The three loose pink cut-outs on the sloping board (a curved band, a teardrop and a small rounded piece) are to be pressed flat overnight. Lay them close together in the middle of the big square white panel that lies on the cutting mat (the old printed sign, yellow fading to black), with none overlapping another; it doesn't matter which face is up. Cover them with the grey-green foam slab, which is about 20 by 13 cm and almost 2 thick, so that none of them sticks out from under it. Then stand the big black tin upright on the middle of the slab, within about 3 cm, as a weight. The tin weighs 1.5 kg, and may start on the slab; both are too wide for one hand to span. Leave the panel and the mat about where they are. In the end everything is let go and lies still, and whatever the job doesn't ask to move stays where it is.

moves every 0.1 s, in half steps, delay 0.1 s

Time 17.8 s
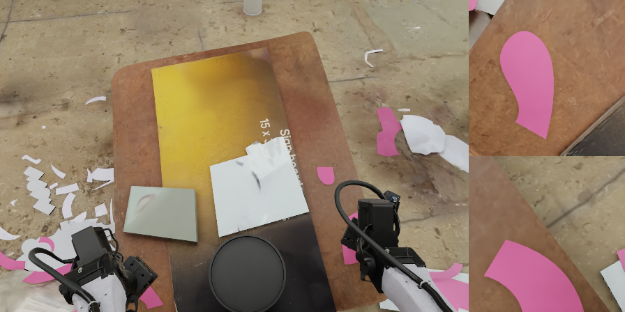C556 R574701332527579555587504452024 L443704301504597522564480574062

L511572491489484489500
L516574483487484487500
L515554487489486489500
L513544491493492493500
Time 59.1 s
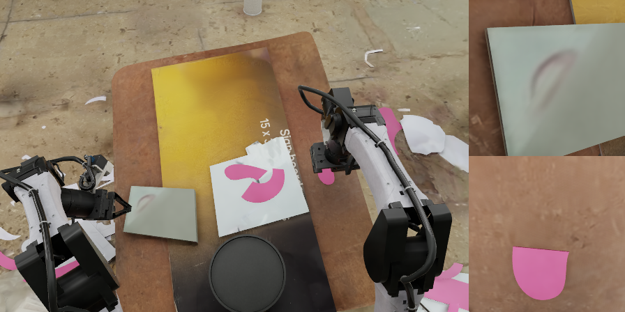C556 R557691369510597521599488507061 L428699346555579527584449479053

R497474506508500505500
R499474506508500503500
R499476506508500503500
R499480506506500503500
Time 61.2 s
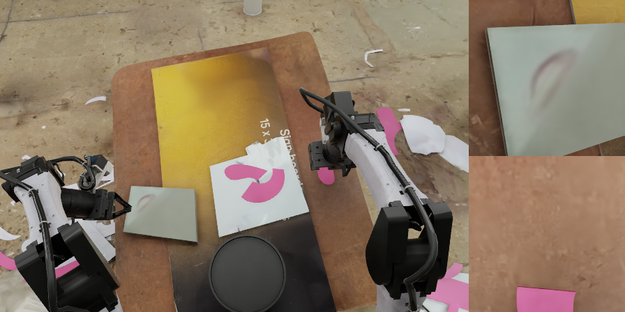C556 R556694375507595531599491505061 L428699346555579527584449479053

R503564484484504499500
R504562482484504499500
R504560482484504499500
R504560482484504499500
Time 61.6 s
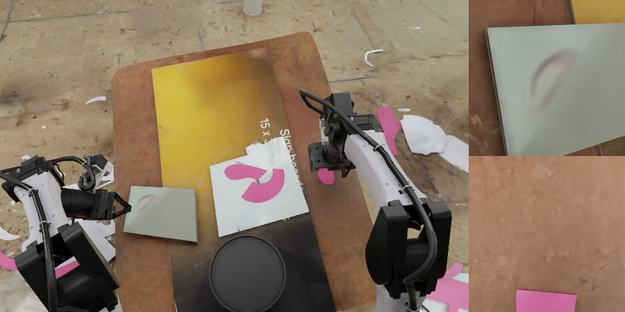C556 R556695375507595531599491505061 L428699346555579527584449479053

R504560482484504499500
R503552484486504499500
R503530492492504499500
R502508498
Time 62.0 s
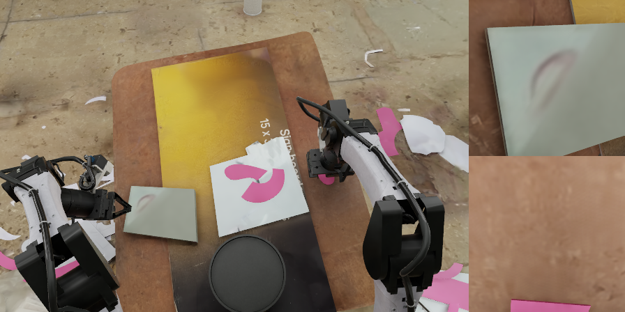C556 R556702373508597525599491504061 L428699346555579527584449479053

R502504500
R502504498
R502510498498500496500
R502516498497502492500
R502516496497502492488
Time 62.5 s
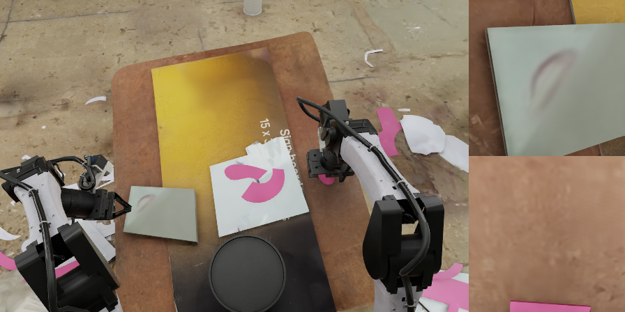C556 R556702373508597525600491504061 L428699346555579527584449479053

R502516498497502492488
R504516496497500492494
R506516497497500492500
R506516497497500492500
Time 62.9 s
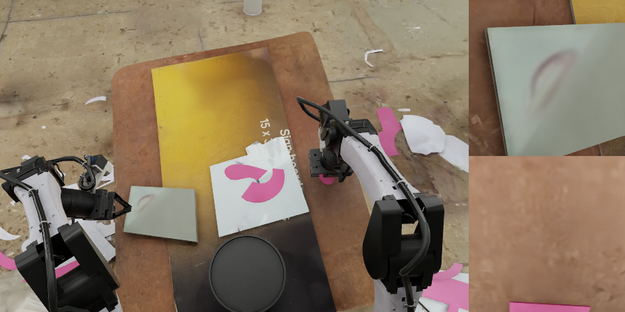C556 R556702373508596525600491502050 L428699346555579527584449479053

R506516497497500492500
R506516497497500492488
R506516497497500492488
R506516497495500492495
R506516497495500492500
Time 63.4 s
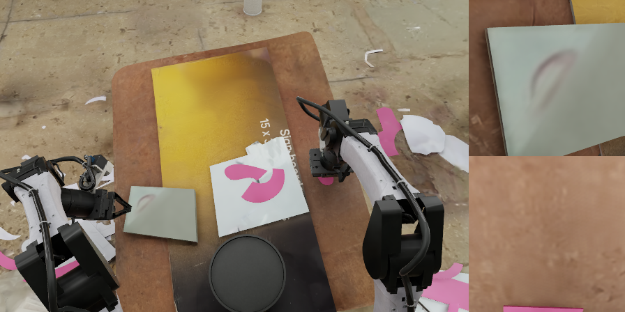C556 R556702373508596525600491502041 L428699346555579527584449479053

R506516497497498492500
R504516496497498492500
R505516494495498492500
R507516495495498492500
R506516497497500492500
R506516497497498492500
R505516494495498492500
R507516495495498492500
R506516497497498492500
R506516497497498492500
R504510496497498492500
R504502496499498492500
R504492498503500492500
R506482501505500492500
R506466501507500493500
R506452503511500493500
R504452502511500493500
R502454502510498495500
R500454502510498495500
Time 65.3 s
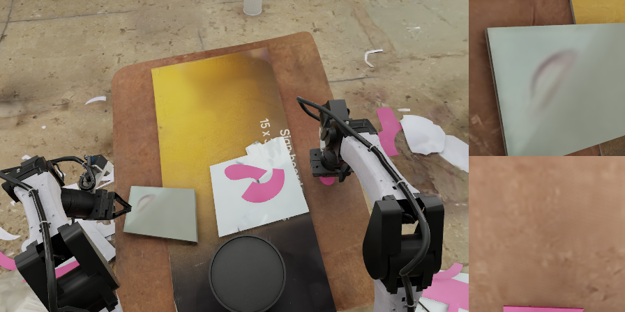C556 R557702373509596525599490502041 L428699346555579527584449479053

R500454502510498497500
R500454502510498497500
R498454502510498497500
R498460502508498497500
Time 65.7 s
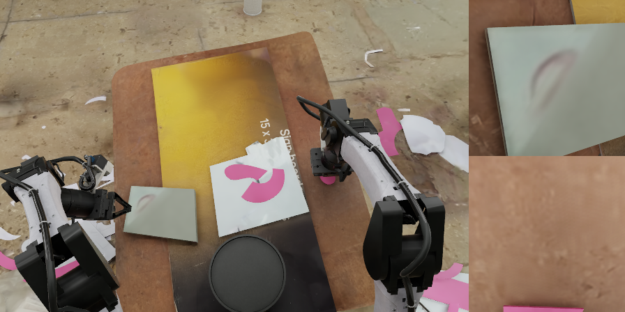C556 R557699374510596528599489501041 L428699346555579527584449479053

R496476500506498499500
R496492500
R494502499
R494504499
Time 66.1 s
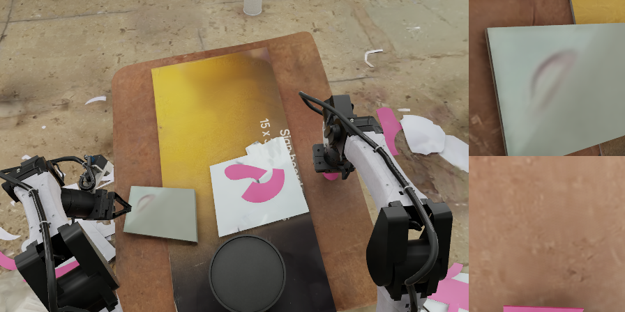C556 R558695374511595530599488501041 L428699346555579527584449479053

R496504500
hold
hold
hold
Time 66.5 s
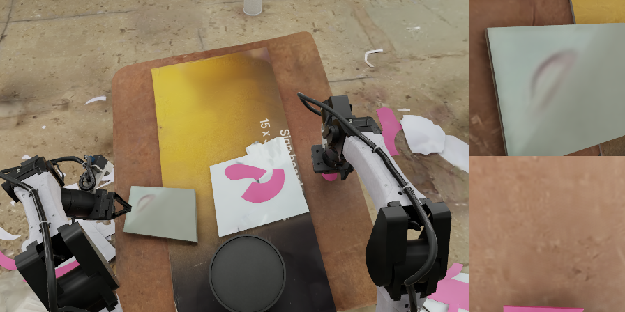C556 R557696374511595530599488501041 L428699346555579527584449479053

hold
hold
R482486494
R465472489498504502500
R425464481498508504500
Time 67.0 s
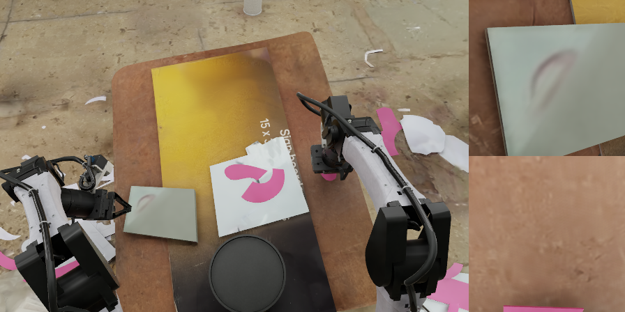C556 R555696371511596527599488503041 L428699346555579527584449479053

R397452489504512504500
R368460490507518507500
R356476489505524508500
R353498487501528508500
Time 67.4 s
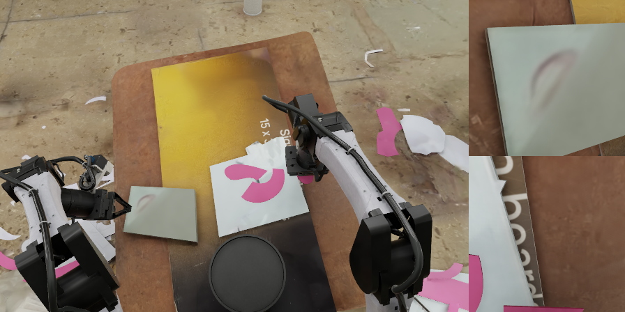C556 R537690368509596527599489503041 L428699346555579527584449479053

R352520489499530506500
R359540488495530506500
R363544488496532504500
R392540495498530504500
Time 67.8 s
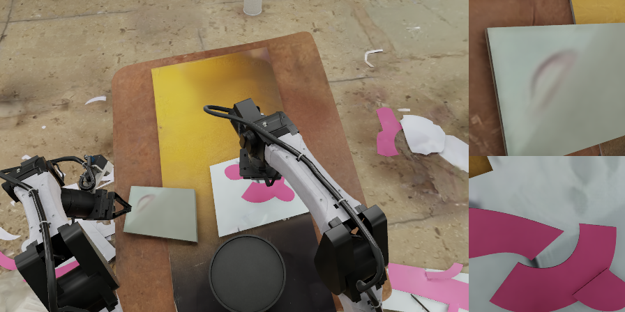C556 R510689363508596526600493496039 L428699346555579527584449479053

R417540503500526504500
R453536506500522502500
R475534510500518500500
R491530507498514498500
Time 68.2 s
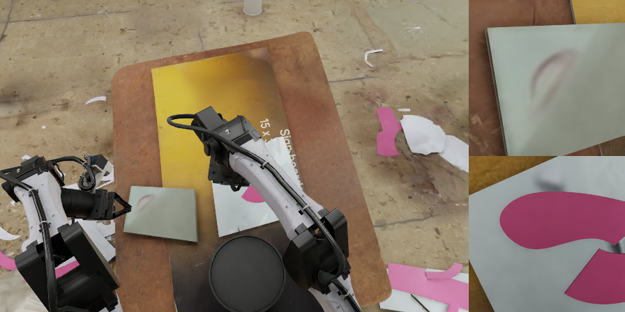C556 R495692362507596526599496487039 L428699346555579527584449479053

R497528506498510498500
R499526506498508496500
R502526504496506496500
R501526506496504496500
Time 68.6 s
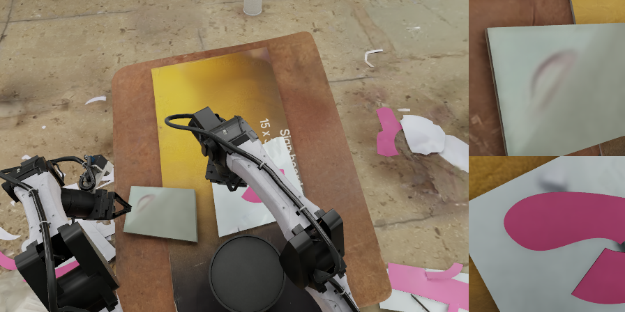C556 R495692362508596526599496485039 L428699346555579527584449479053

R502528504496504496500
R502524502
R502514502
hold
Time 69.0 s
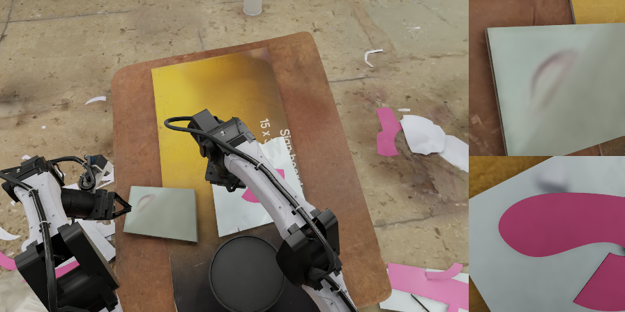C556 R495696362510597524598494483039 L428699346555579527584449479053

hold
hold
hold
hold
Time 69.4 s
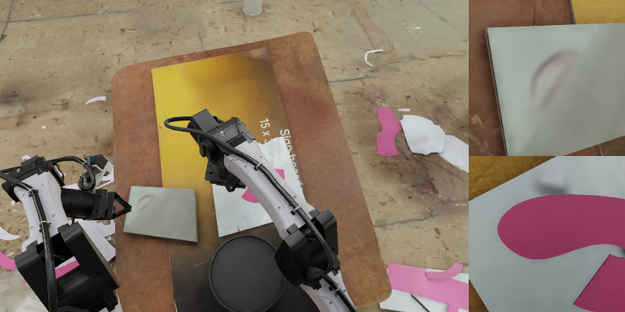C556 R495695363510596524598494483039 L428699346555579527584449479053

hold
R510500501
R518496502
R548490504500494500500
R576470507502492500500
R621438513502488500509
R649418519504484502509
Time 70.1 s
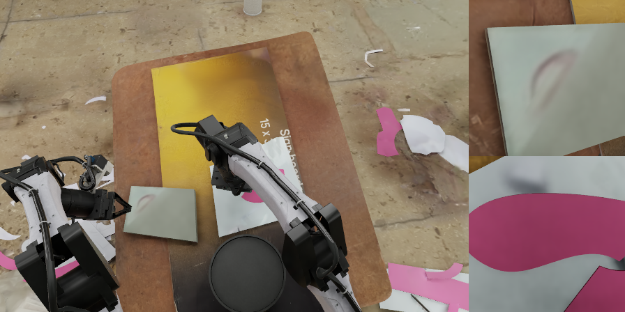C556 R504699363513597521598490485043 L428699346555579527584449479053

R661418520506480505511
R659428516504474502507
R654442510500472502508
R650450509500470500506
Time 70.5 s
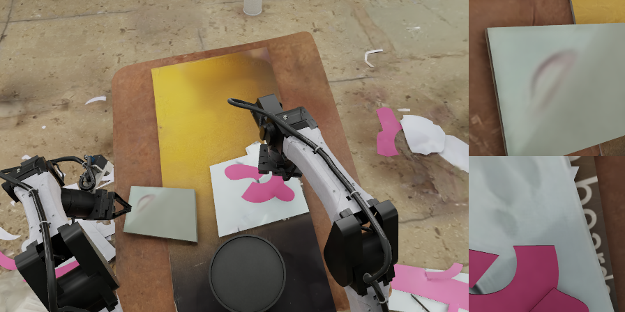C556 R532689368512597523599490489056 L428699346555579527584449479053

R632464510500470502507
R616474508502472502505
R578484505502474504500
R550490500502478504500
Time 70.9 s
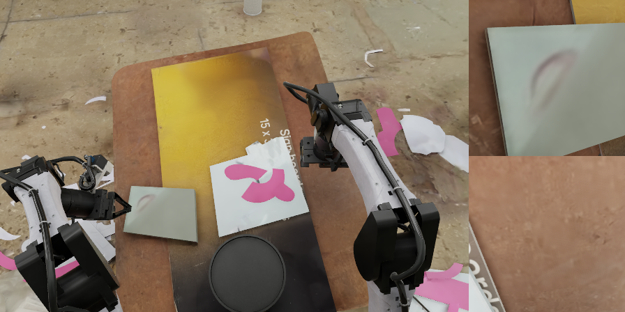C556 R554688371512597522599488497063 L428699346555579527584449479053

R520488498504482504500
R505486492504488504500
R499482492503492506500
R499480492505494507500
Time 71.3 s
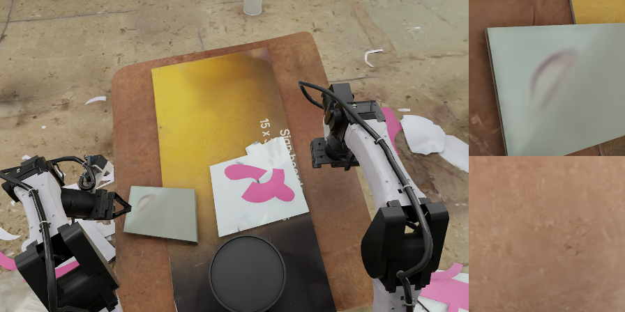C556 R557689372511597522599488502063 L428699346555579527584449479053

R499478494505494507500
R499478492506496505500
R499476494506496505500
R500482498
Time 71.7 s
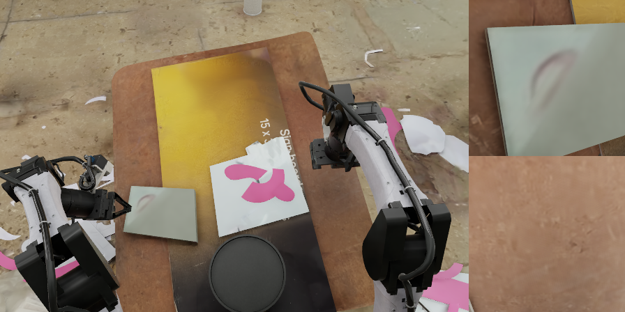C556 R556687371509597524599490504063 L428699346555579527584449479053

R502494500
R504504498
R504506498
R502504500
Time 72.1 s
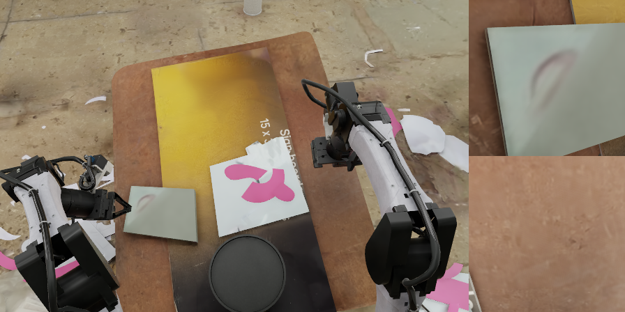C556 R556686371508597525599491505063 L428699346555579527584449479053

hold
hold
R488502495498490498500
R475506488496478496500
R450510474495456490500
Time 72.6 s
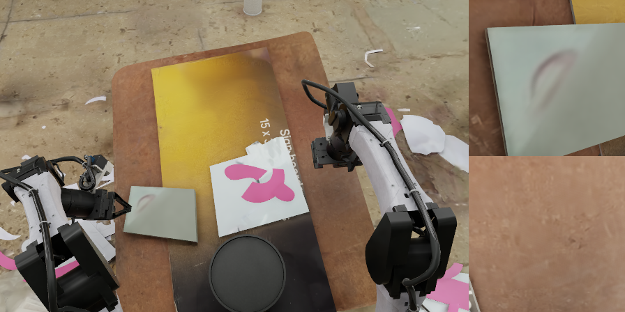C556 R556687370508597524599490507063 L428699346555579527584449479053

R427510461493436485500
R400508451493416483496
R392508446494404481500
R404508449494408481500
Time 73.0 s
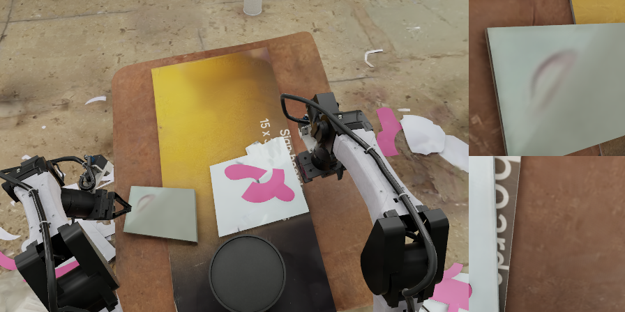C556 R543690363505597522589485543060 L428699346555579527584449479053

R416508454494414481500
R439506468497434486500
R456504476499450490500
R475500486499470492500
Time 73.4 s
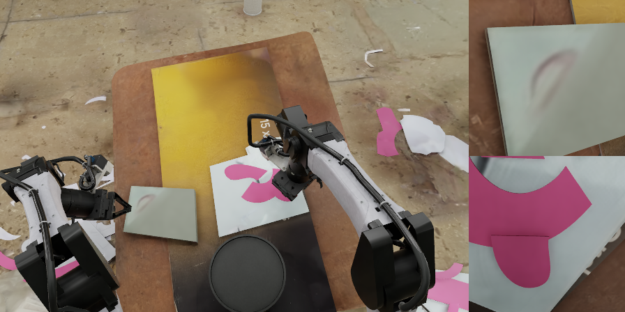C556 R532692357503598521566482573060 L428699346555579527584449479053

R487496491501482494500
R490496495500490496500
R492496495500494498500
R492496495
